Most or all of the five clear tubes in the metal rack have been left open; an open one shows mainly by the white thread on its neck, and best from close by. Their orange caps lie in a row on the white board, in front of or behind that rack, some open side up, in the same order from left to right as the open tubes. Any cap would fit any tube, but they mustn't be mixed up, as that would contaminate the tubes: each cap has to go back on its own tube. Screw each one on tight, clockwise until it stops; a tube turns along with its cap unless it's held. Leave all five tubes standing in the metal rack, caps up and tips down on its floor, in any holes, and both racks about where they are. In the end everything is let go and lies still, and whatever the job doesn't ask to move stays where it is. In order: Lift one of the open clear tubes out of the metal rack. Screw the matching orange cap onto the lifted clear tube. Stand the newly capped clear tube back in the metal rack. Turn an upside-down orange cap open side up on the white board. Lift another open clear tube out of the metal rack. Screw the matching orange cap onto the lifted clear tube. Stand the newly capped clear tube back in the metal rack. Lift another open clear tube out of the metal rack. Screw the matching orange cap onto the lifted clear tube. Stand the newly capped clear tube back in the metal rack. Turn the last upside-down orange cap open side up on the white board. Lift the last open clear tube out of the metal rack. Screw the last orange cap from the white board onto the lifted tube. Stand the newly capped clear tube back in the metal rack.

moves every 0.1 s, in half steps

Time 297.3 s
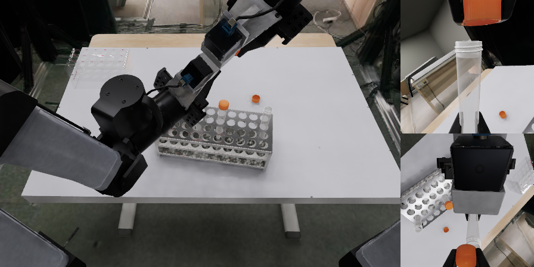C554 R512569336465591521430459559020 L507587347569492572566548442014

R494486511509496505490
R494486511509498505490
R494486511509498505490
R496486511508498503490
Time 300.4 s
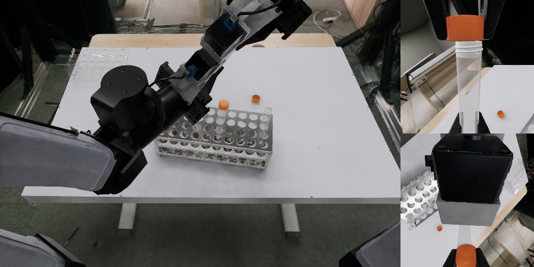C554 R511567337462589524430455556020 L508584346568496573566547441014

L505472496507502497490
R500504500481542511490 L505472496507502497490
R500504500464582523490 L505472496507502497490
R500502500448616532490 L505472496507502497490
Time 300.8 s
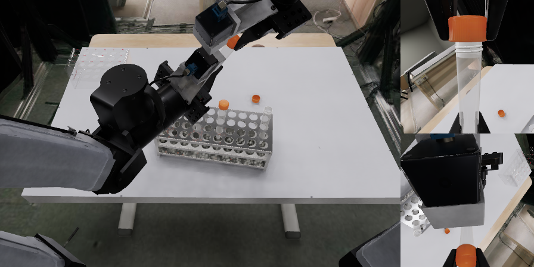C554 R511567337462589524446457572020 L508583346568496574566547442014

R500502500442632537490 L505474496509502496490
R500504500438640538490 L506476495509504496490
R500508500435646540490 L505480496507502497490
R500508500435648542490 L503480497507502497490
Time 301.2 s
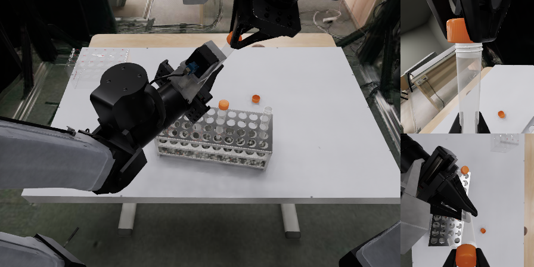C554 R511566338462589525511478597020 L508583346568496573566547442014

R499508498434648543490 L504480498507502497490
R497508499434648543490 L502482499506502495490
R494506496434648544490 L502486499505502498490
R494508496432648543490 L501494497
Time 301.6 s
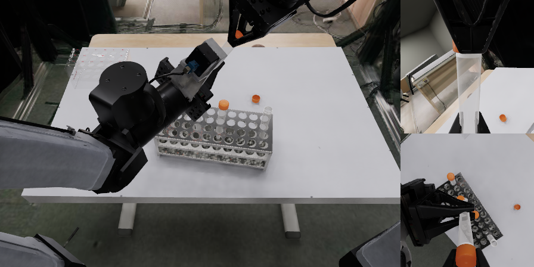C554 R512566339463589526568508573020 L509581346568494573566548442014

R494508496434648543490 L501496497
R495508498434648543490 L502496499
R497508497434648543490 L500496500
R497508499433648541490
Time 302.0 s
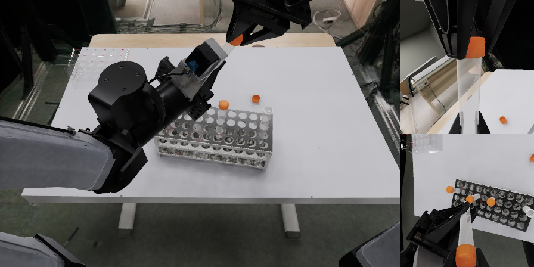C554 R512566339461589525591541495020 L509580346569492572566548442014

R498510501435648540490
R498510501435648540490 L497504503
R499512503435648540490 L497504503
R499512503434648538490 L497504503
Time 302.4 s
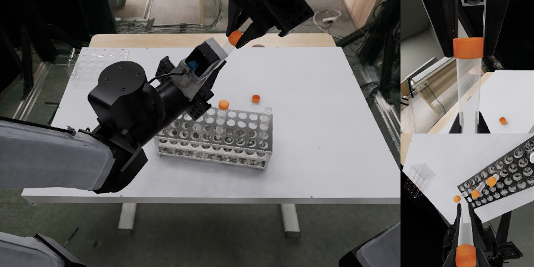C554 R513566339461589525560545434020 L509580346569492572566548442014

R499512503432648539490 L497504503
R499512503451608528490 L497504503
R500514500468568516490 L497506503
R500514500481538506490 L497506503
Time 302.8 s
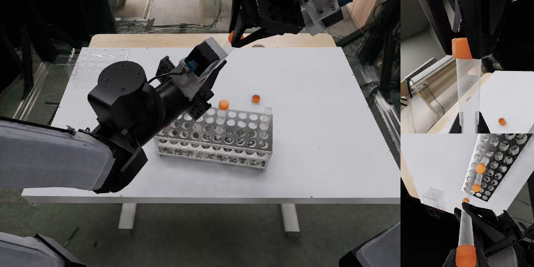C554 R513566338461589525508531405020 L509580345570492571566548442014

R500500500500500500490 L500500500500500500490
R500500500500500500490
hold
hold
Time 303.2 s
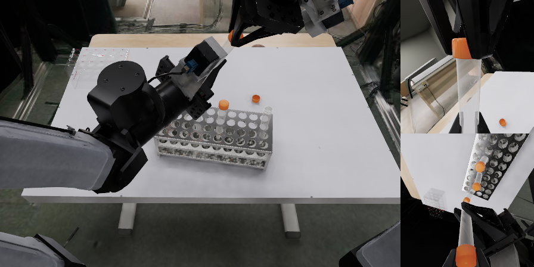C554 R513565338461588525506530405020 L509579345569491571566548442014

hold
hold
R500504500499500498515
R500504500499500498515
R502504499499500498511 L498504501
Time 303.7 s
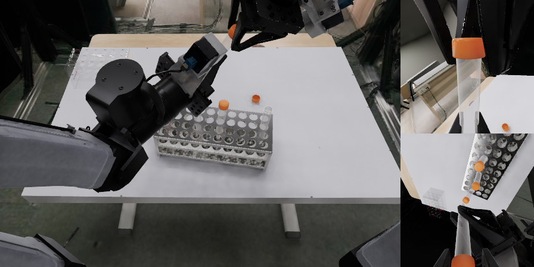C554 R513565338460588525507530405033 L509576346569488571567548443014

R501504502 L498520501494500505490
R501502502 L500528500490500507490
R502502504 L500528500490500507490
R501502502520460487500 L500526500492500506490
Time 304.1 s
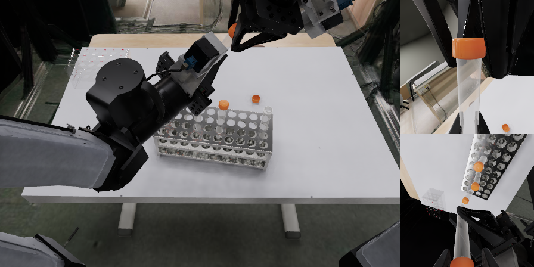C554 R513566338461589524508530405033 L509577346569489571567548443014

R501500502540418476500 L497522499493500503490
R501498502555384467500 L499516498
R500500500564366461500 L499514498
R500500500566358457500 L499510498
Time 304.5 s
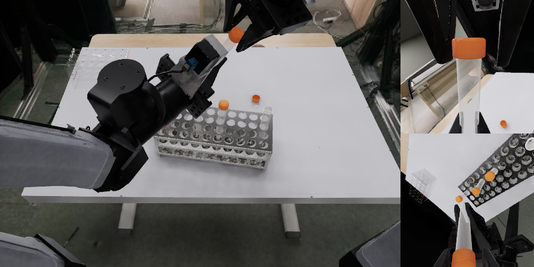C554 R512566338461589524549543424033 L509578346569491571566548442014

R500500500568354457500 L499508498
R500498500552392468500 L499504498
R500498500533430481500
R500498500519464489500
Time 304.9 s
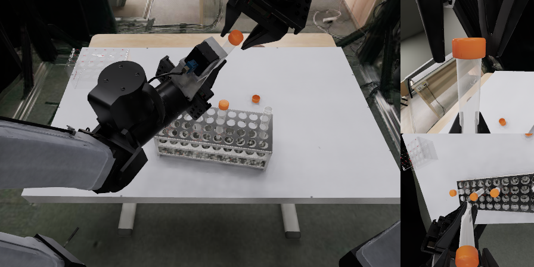C554 R512565339461589524586545476033 L509579345569492572566548442014

R500498500511480495500
R500498500507488497493
R500498500505492498493
R500498500504496498486
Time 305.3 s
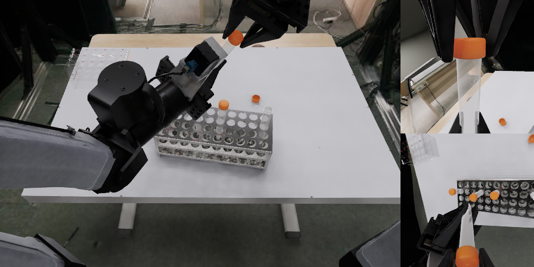C554 R512565339461589524588544483025 L509579345569492572566548442014

R500498500502498499486
R500498500503500501487
R500498500501500502488
R498498501501502502493
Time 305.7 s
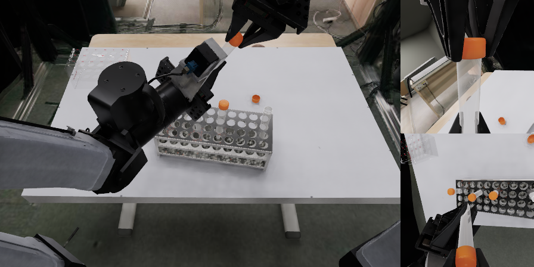C554 R512566339461589524589543483020 L509580345569492572566548442014

R498494501503502501493 L502496499
R500494500499508503493 L502494499
R498494501496514506490 L500496500
R498494501494520507490 L499496503
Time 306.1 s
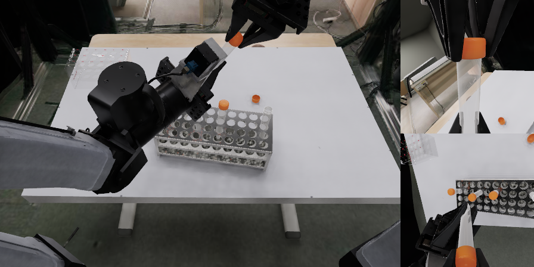C554 R512566339461589524588543482020 L509580345570492571566547441014

R498494501491524509490 L501496502
R500494500492522508490 L501496502
R499494503494520507490 L499494503
R499496503494516507490 L499494503
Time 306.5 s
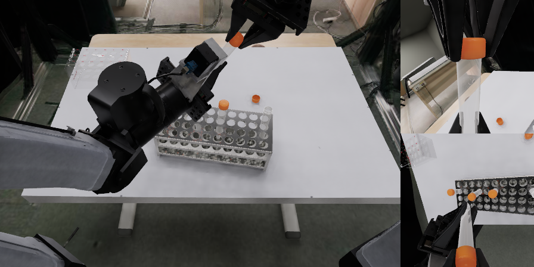C554 R512566338462589524587544477020 L510580345570492571565547440014

R499494503496514506490 L499496503
R499494503496512506490 L501496502
R499494503498512505490 L499496503
R499494503498510505490 L499496503
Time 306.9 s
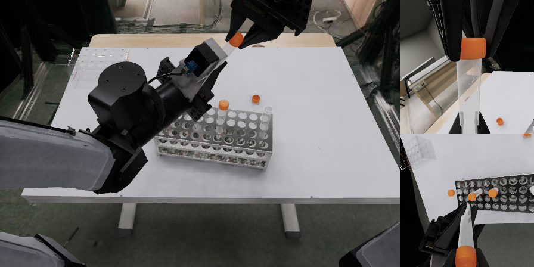C554 R512566338462589524586544474020 L510580345570492571565547440014

R499496503500506504490 L499496503
R499496503
R500498504
R499498503
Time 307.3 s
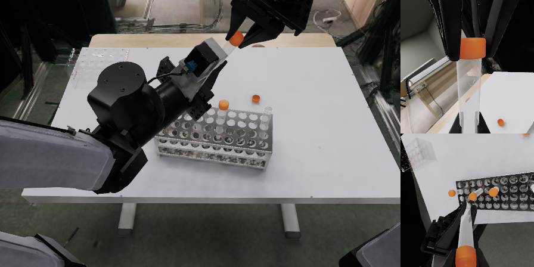C554 R512565338461589525585545472020 L510579345570491571565547441014

R497498503
R497498503
hold
hold
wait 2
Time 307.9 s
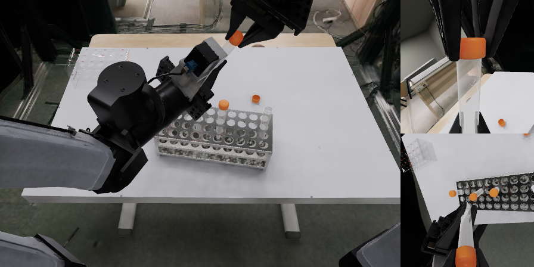C554 R512565338461589525585545472020 L509579345570491571566547441014

hold
hold
R498500501500500500519
R497500499500500500519
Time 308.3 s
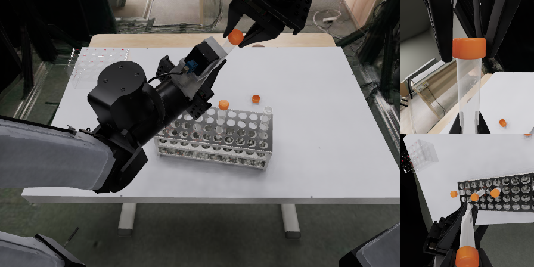C554 R512565339461588526584546472025 L509579345569491571566548442014

R499502498499498498513
R506506493498496495500 L501504497
R508506492498498495500 L501504497
R508506492498498495500 L499504498
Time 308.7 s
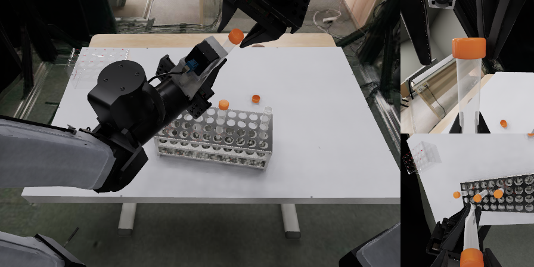C554 R511565339459587526583548471037 L509579346569491571566548442014

R506506493513464485500 L499504498
R506506495528432474500 L501504497
R505504498543406468500 L501504497
R504502500550394465500 L501504497
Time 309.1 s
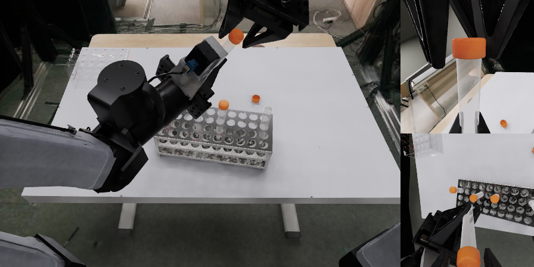C554 R511565339460588525591541503037 L509579346569491571566548442014

R503502501554386463500 L499504498
R503502501555384462500 L501504497
R500500504554414478500 L499504498
R498498510552442494500 L499504498
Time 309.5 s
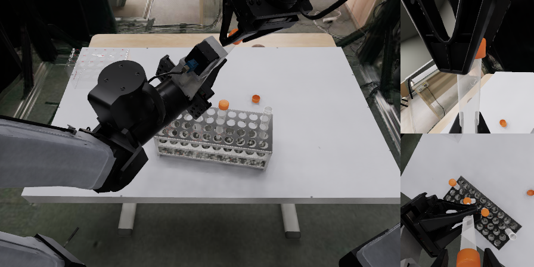C554 R511566338460588526581521554037 L509579346569491571566548442014

R495494509550466509500
R490480513549478517500
R484474518550484524500
R483476521548486525500
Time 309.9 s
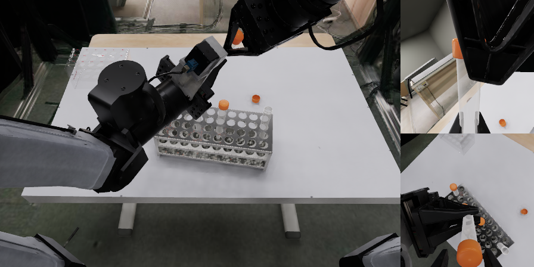C554 R512567337452579538574513566037 L509579346569491571566548442014

R481480522546488525500
R481478522546488525500
R485478520544490526500
R488480516542490525500
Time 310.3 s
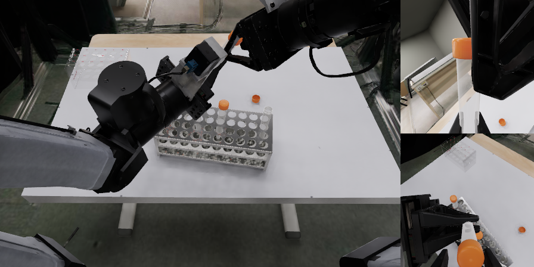C554 R512568337443567548570508571037 L509580345569491571566548442014

R488478516533492520500
R487474515524494515500
R487472515517496510500
R491480509512496508500
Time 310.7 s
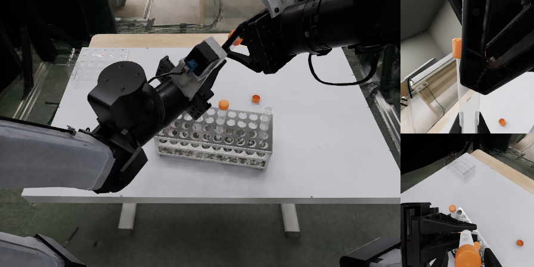C554 R511567339439559553568505573037 L509579345569491571566548442014

R494488505509498505493
R495490502506498504493
R496492502503498503486
R496494502503498503486
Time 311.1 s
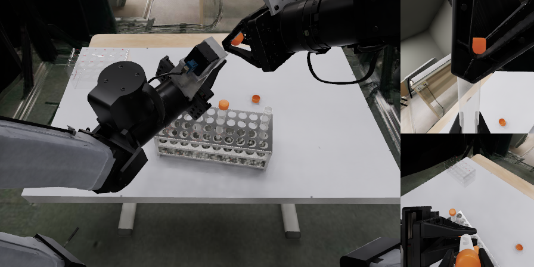C554 R510566339438556554568504573023 L509579345569491571566548442014

R498498501501500502486
R497498499501500502488
R497498499500500500493
R500500500500500500493
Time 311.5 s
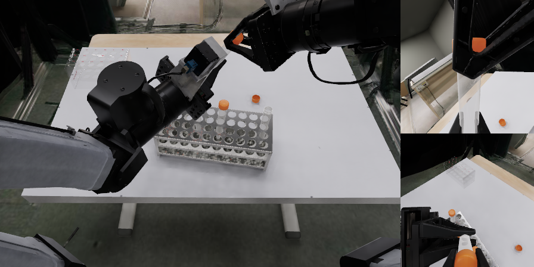C554 R510565339438556555568504573020 L509579345569491571566548442014

R500500500500500500493 L500500500500500500533
L500502500500500500533
L500500500500500500524
hold
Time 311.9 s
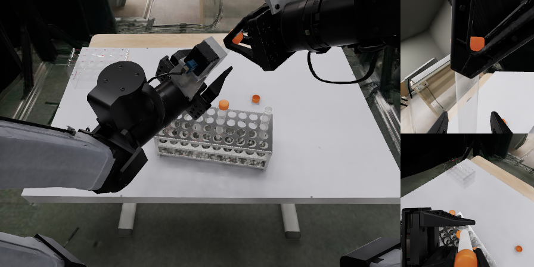C554 R510565340437556555568504574020 L509579345569491571566548442045

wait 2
R514504511494510496490 L495502494
R528508523489518494490 L488502488
R531516521482530488490 L483502481
R529520520478538486490 L482498479
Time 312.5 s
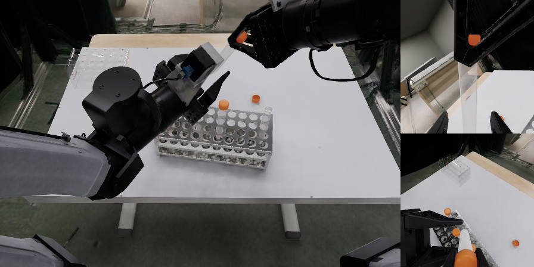C554 R513566341442559556573505569020 L508580343570491571566548442045

R528526514475544483490 L479498483
R526530508472546482490 L477500484
R530534509471548480490 L476502486
R534536507471550480490 L476504486
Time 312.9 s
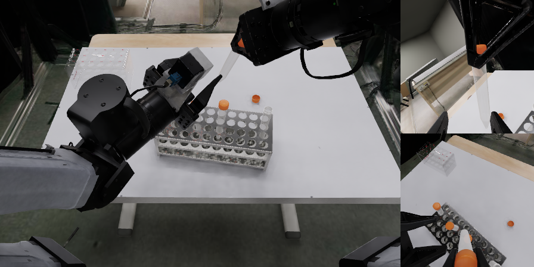C554 R514569342456568558583506556020 L505579340569490571566548442045

R536542506472550477490 L476504486
R537544505472550477490 L478506486
R537552503473550479490 L478506486
R537554503474548481490 L480508489
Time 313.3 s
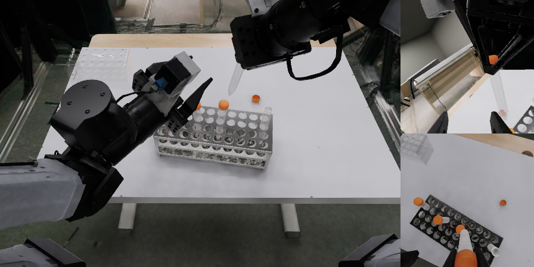C554 R517577343476580555594505535020 L500579338569489572567548443045

R531542501482538484490 L486510493
R523534503487530486490 L491508495
R517526503491526491490 L491510495
R512526503491522491490 L492508497
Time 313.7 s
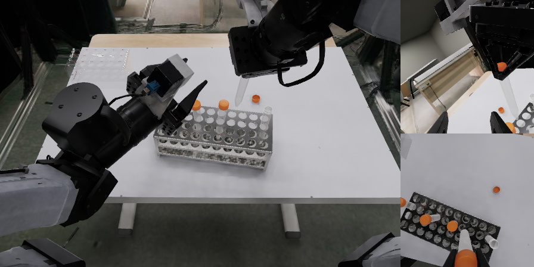C554 R520582343486584552598503522020 L498579337569490571566548443045

R512528501491520491490 L492508497
R512528501493516490490 L495506498
R513528499493514490490 L493508499
R513530499493514490490 L493506499
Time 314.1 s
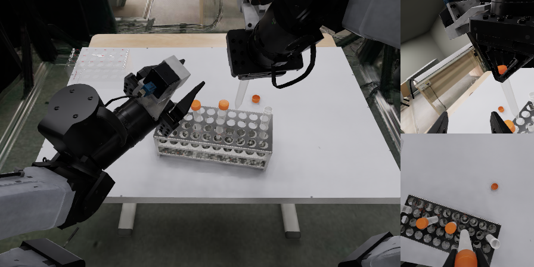C554 R520585344489585551599503516020 L497579336569490571566548442045

R513534499491514491490 L493506499
R511532500491512491490 L496506500
R511526500493510490490 L498506501
R510520498495506489490 L498508501
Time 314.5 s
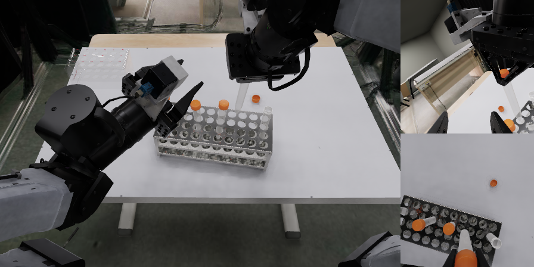C554 R520587344491586549599503512020 L497579336570490571566548442045

R510518498496506491490 L498508501
R510516498496504491490 L498508501
R510516498496504491490 L498506501
R510516498496504491490
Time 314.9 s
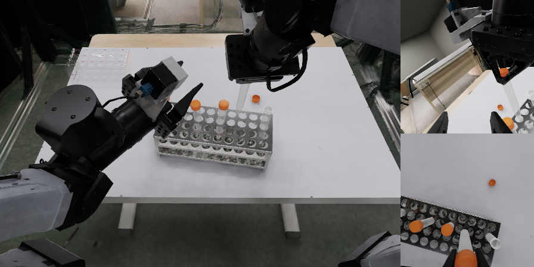C554 R520588344493587549599501511020 L497580336570491571566547442045

R509512496497502493490
R506506495
R503502497
hold
